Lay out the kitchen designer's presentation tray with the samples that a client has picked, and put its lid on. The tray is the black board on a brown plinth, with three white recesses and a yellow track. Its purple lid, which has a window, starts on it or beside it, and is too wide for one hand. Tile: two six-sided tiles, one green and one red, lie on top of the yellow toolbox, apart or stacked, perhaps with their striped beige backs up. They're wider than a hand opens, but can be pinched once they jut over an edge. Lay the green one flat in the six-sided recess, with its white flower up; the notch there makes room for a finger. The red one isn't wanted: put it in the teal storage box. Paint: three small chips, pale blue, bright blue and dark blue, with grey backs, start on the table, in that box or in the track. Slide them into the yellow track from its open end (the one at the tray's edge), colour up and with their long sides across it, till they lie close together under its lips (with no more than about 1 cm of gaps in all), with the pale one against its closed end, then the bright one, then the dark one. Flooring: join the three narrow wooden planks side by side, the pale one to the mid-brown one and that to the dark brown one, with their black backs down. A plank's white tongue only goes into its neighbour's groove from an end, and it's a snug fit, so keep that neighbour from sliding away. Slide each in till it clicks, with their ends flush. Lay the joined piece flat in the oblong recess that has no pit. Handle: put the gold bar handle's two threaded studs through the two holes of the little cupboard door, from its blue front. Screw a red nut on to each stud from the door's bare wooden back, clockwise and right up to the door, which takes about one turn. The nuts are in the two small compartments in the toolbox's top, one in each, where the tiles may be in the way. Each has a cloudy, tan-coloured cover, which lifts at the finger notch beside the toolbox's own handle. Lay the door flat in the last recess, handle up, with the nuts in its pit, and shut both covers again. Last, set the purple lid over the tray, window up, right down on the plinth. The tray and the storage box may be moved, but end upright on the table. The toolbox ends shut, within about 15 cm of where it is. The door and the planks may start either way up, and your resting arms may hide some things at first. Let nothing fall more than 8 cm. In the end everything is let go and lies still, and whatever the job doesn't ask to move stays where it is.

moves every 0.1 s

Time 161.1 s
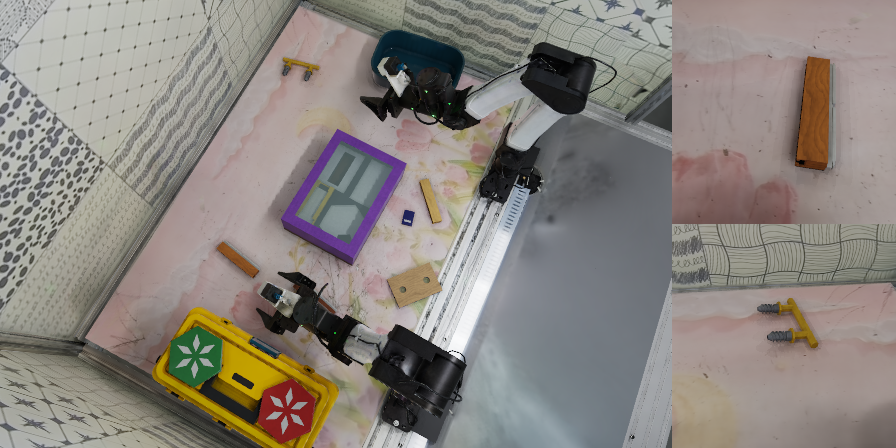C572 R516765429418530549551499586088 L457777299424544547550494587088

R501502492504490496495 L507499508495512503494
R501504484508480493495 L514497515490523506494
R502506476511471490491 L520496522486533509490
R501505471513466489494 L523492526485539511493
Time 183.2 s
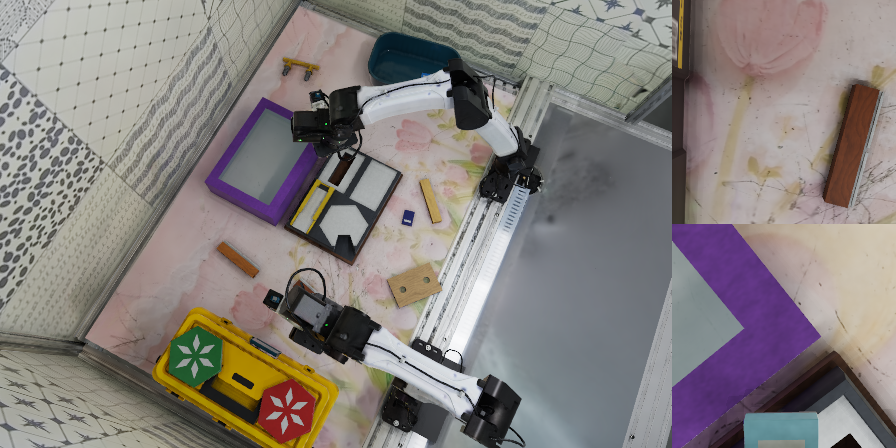C572 R489774389484594529590501544026 L478756281462591518544501590046

R474488440505476506490
R473488439505476506490
R474488438504475506490
R474488438504475506490
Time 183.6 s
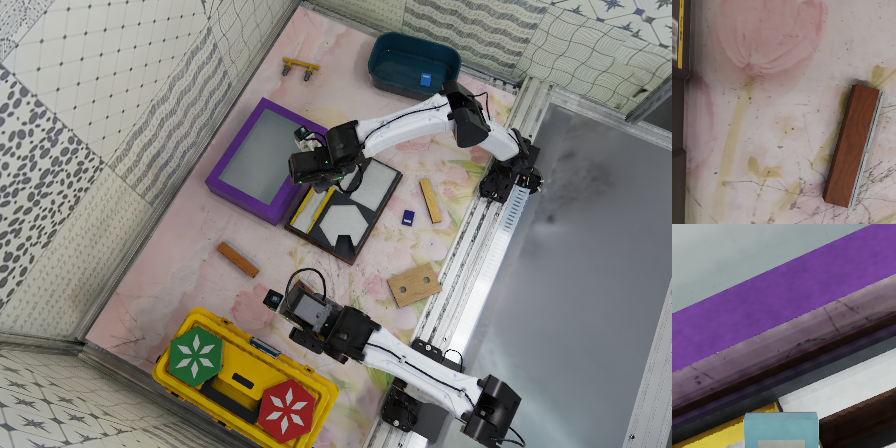C572 R485774367475593527576501565026 L478756281462591518544501590046

R479489437504476506490
R483488436504476506490
R489488435504476506490
R494488434504476506490
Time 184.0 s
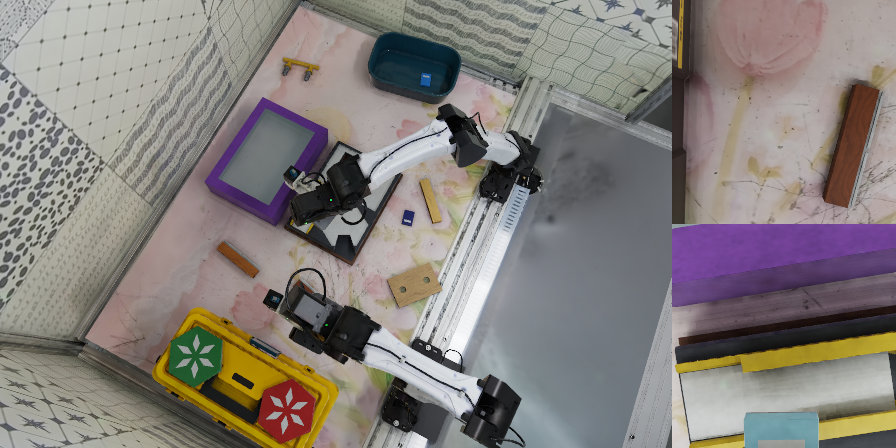C572 R483774348468592522559501581026 L478756281462591518544501590046

R495488457503484505490
R492488478502491505490
R489489496501497505490
R488489504500500505490
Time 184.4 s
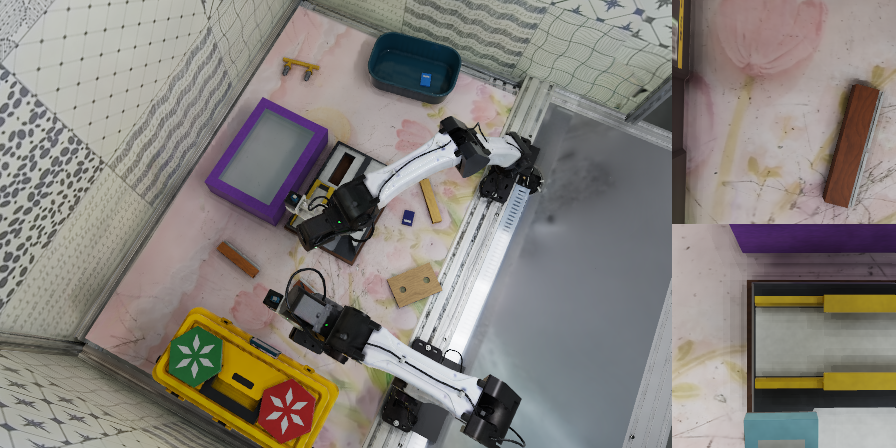C572 R485774336464591519546500589026 L478756281462591518544501590046

R489489503500500505490
R489489501500500505490
R490489499500500504490
R492491499499500504490
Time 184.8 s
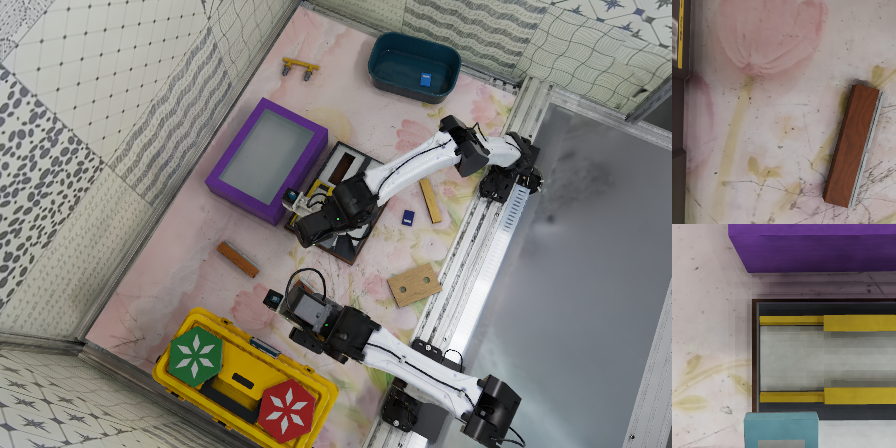C572 R482771337461590519547501588026 L478756281462591518544501590046

R497497500
R501502501
R502503501
R503503501
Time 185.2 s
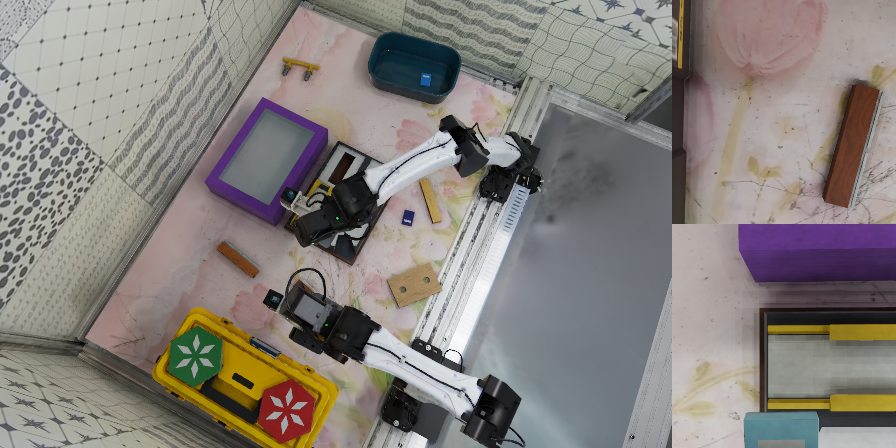C572 R481771337460590519547502588026 L478756281462591518544501590046

R502502501
hold
R500497500
R500497500
R500497500
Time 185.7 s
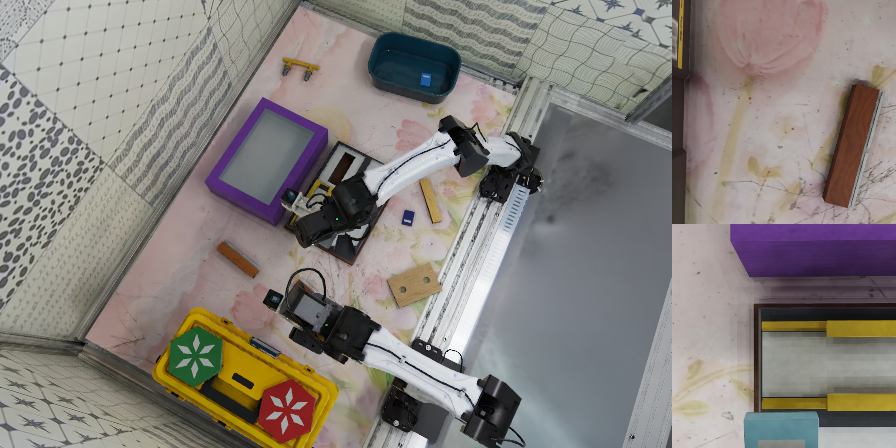C572 R482772337461590520547501588026 L478756281462591518544501590046

R500496500
R500496500
R500496499
R500496499
R500496499
R500496499
R500496499
R500496499
R491507507
R481517514499501502490
R478524516
R479533515
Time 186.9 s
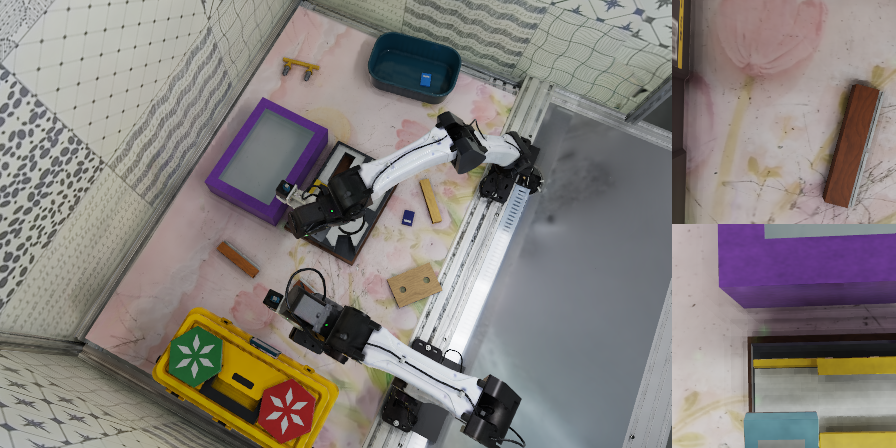C572 R477773342458589520549504587026 L478756281462591518544501590046

R488537507500499498490
R495539499501498495490
R500536494501498494490
R502531493501498495490
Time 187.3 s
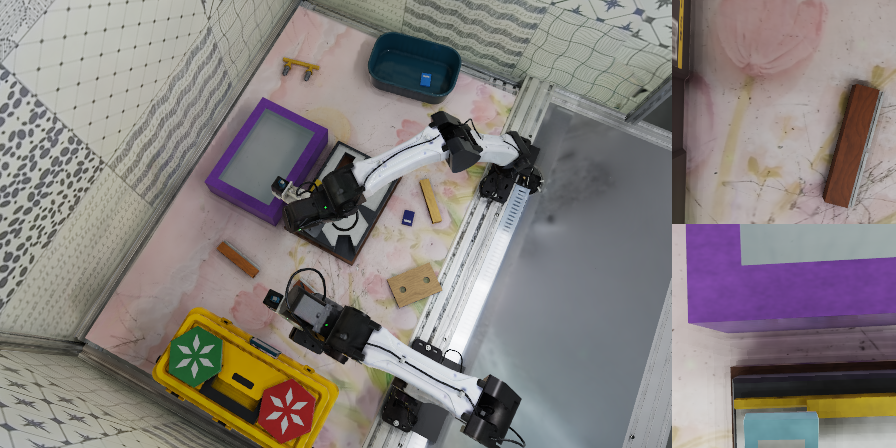C572 R474777345458589521550503587026 L478756281462591518544501590046

R502524493500498496490
R501519493500498497490
R502520494500498496490
R502520494500498496490
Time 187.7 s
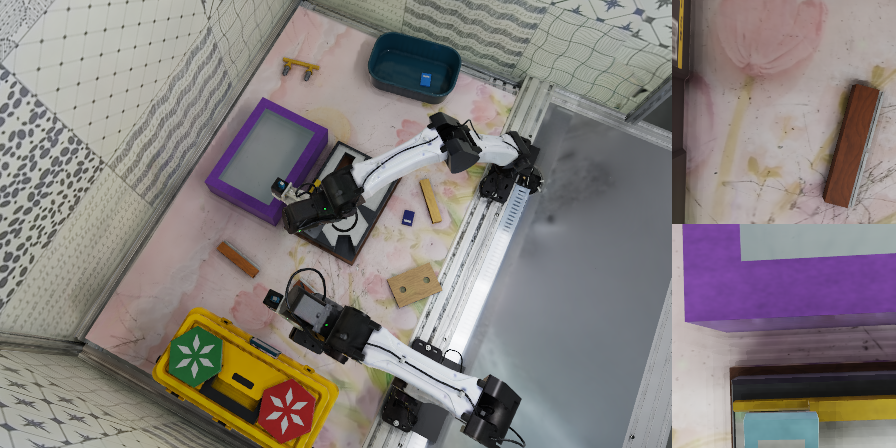C572 R474779345459589521549503587026 L478756281462591518544501590046

R502519494500498497490
R502514495
R501506497
R500502499
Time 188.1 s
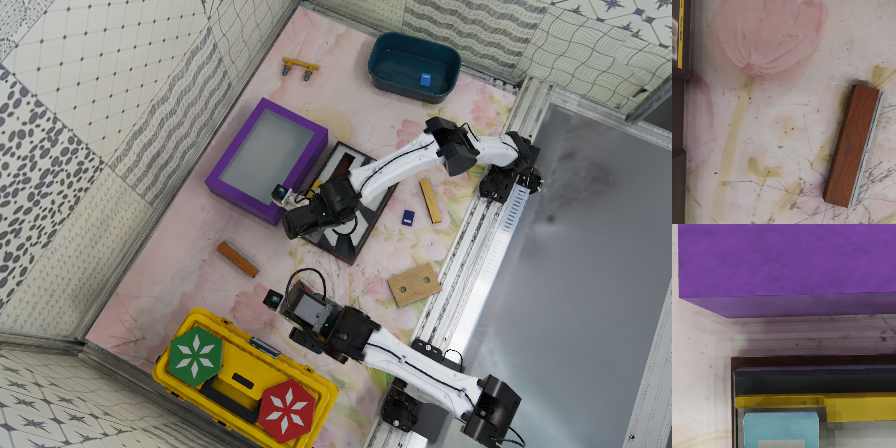C572 R475782343460590520548502588026 L478756281462591518544501590046

hold
R500501502
hold
hold
R501501502
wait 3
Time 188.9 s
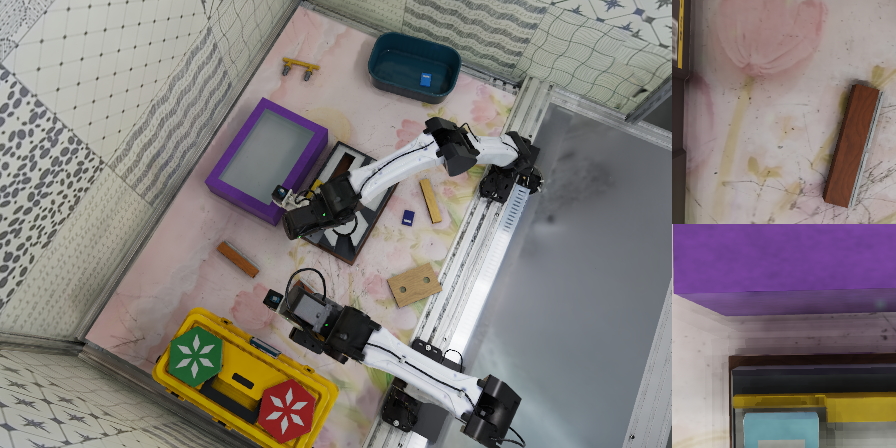C572 R475783343461590520548501588026 L478756281462591518544501590046

R499498501
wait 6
R502499498500500499490
R505500496501499498490
R504499497
R503499497
R502499496
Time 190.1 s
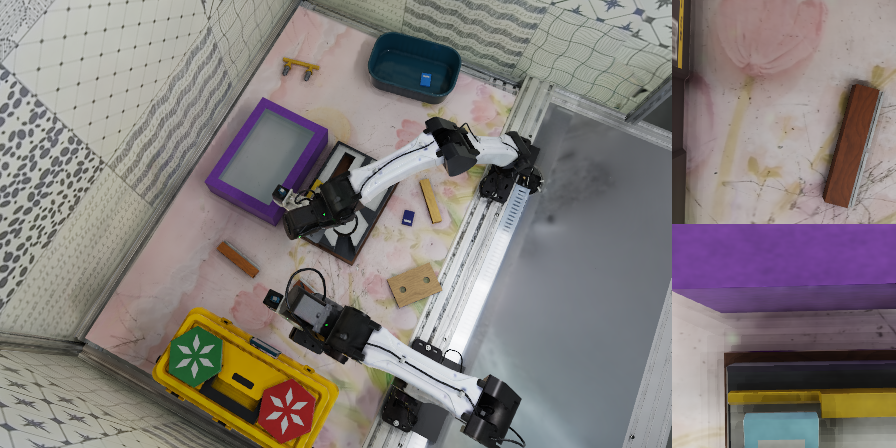C572 R476783343462590520548501588026 L478756281462591518544501590046

R502500497
R502500497
R502500496
R501500497
R501500497
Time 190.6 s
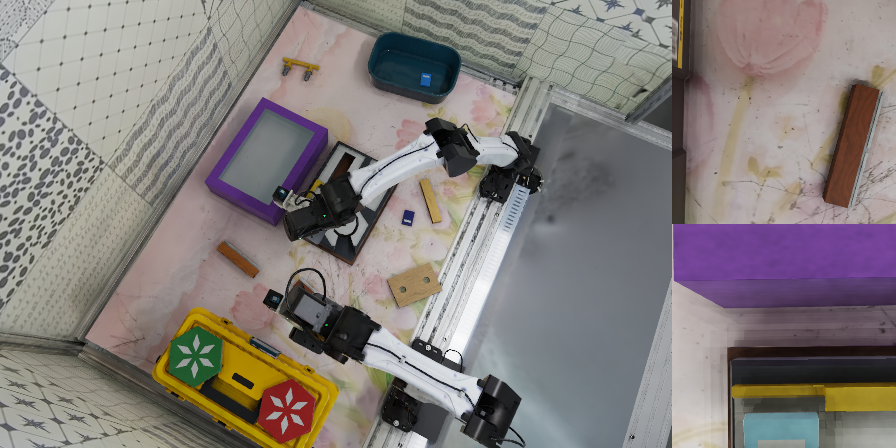C572 R476783342462590520547500588026 L478756281462591518544501590046

hold
hold
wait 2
R499500501500500500514 L496481510500500499493
R499500501500500500510 L492461520500501498493
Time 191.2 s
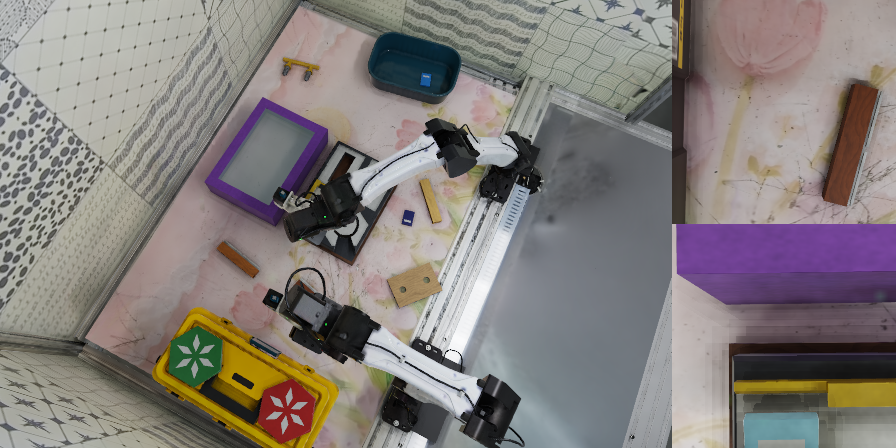C572 R476783342462590520547500588031 L477754282463591518545500589041

R498488500499500503509 L487444529500501498489
R497477500498500505500 L488442529500500496493
R504468510497504505500 L493455529498499493487
R511459520497507505500 L496466530496498490490
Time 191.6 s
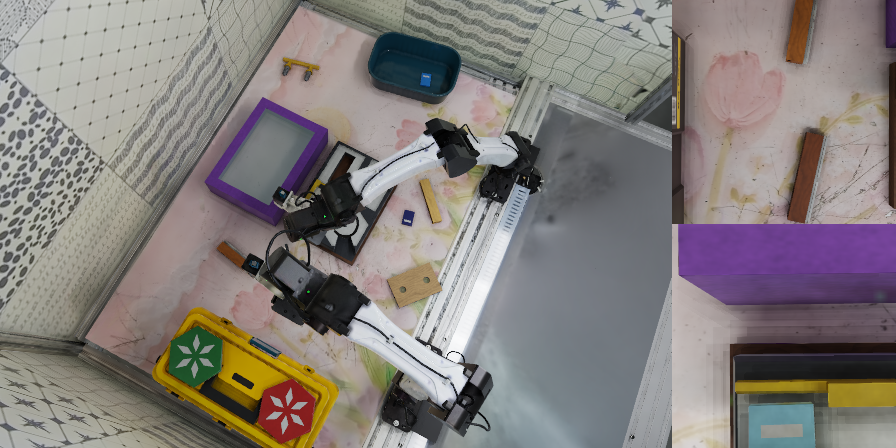C572 R477782342462590520547500588036 L470733295462589523548498588026

R524454536496512504500 L497483539495499489482
R533453547496517504500 L497495544494499489487
R539463556496520503500 L499515546494498490490
R540475557496522502500 L499528546494498491500
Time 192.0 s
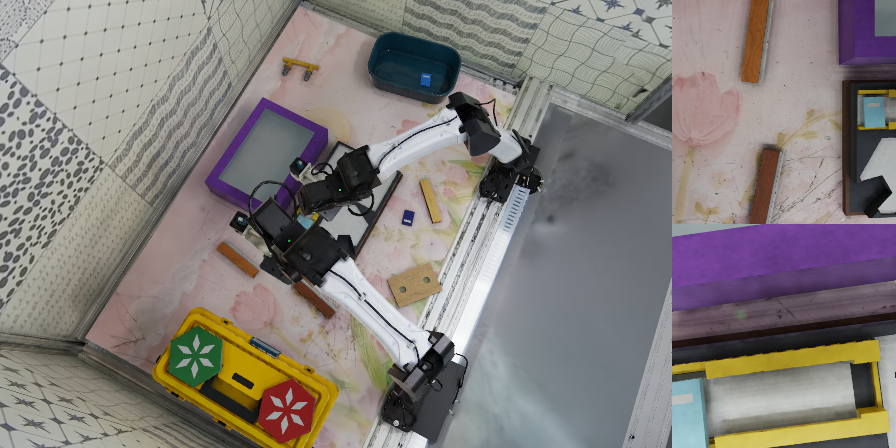C572 R485773353465591523557502582036 L467729310469592523550495587008

R542485556497522501500 L500540542495497493491
R541490554497521501500 L498544541496497495494
R541490554496521502500 L498549538498497497500
R541488553496521503500 L498556535498497498500
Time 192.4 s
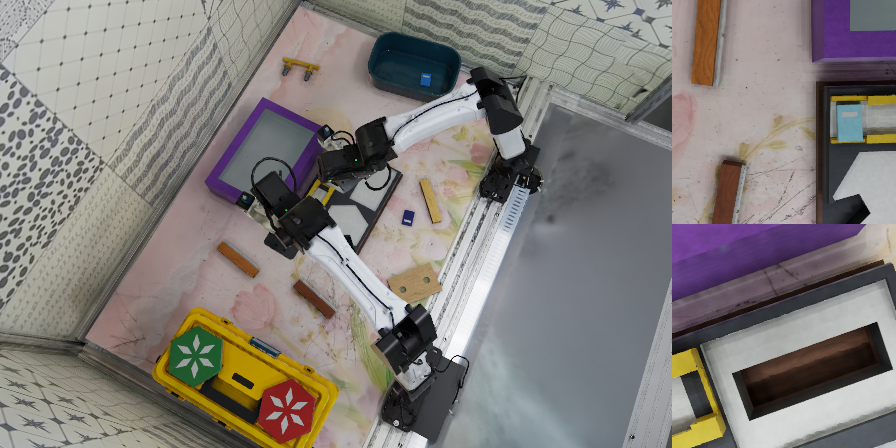C572 R501772374476592529575499566036 L469744325477595519550495586000

R540487552496521504500 L499563533498498498500
R541489551496521504500 L498565534
R542491550495521503500 L497564534499498500500
R543493550495520503500 L497564534
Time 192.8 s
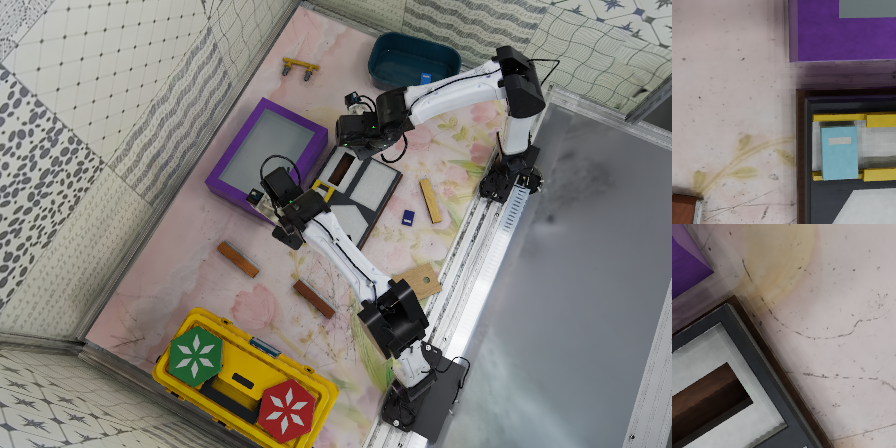C572 R512771390482593532586500550036 L470761333480597517550496586000

R544493550495520502500 L496544525
R545494549496519502500 L496526514
R544495548496519502500 L495509506
R546497547496519501500 L496504502
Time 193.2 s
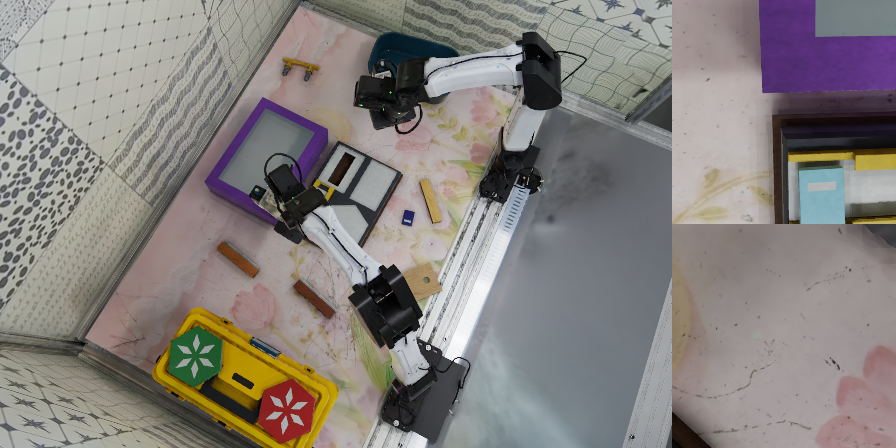C572 R526770411490594533597501526036 L469771339479596518550495586000

R546497546495518501500 L498506499
R547497545495517501500 L499506498
R548498544495516500500 L500506498
R547499543496515500500 L500506498
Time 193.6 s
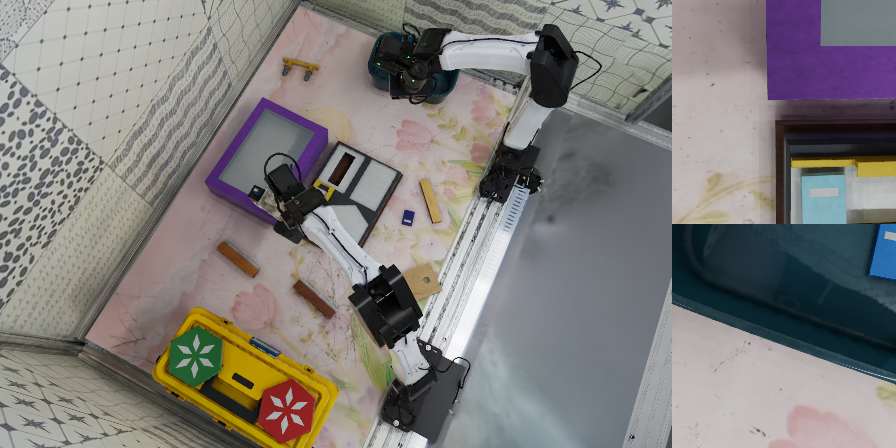C572 R538770427497595531600502505036 L469771339477596518549495587000

R545507540496514500504 L501506498
R543515538496513500500 L502505499
R539526535496512501500 L502503499
R533534535497511502500 L502502499
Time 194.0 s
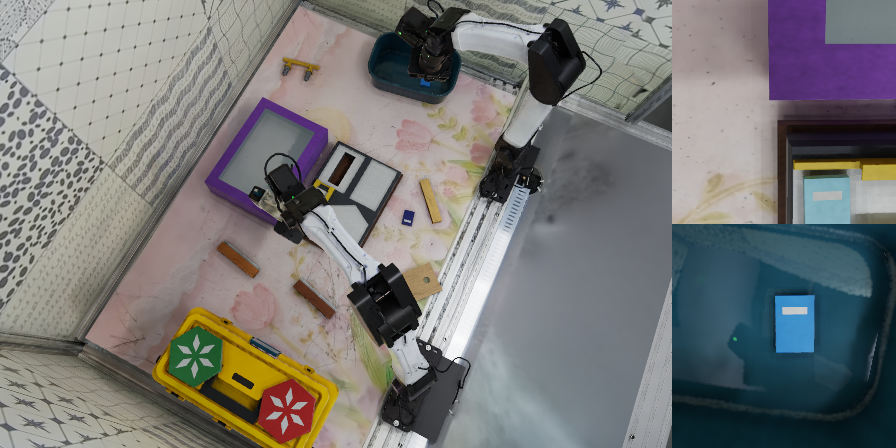C572 R554774444505596527599500483039 L469772339478596517549496587000

R519529522498506502500
R506518509
R497505501500498503500
R497501498500498503500
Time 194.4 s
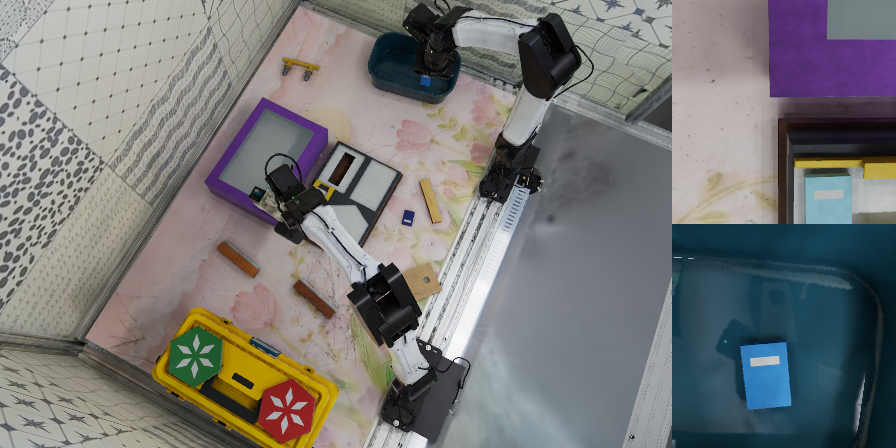C572 R557780448506597525598499479039 L469772339478596516549496587000

R499501497500498502500
R500502497
R501501497
R501500497
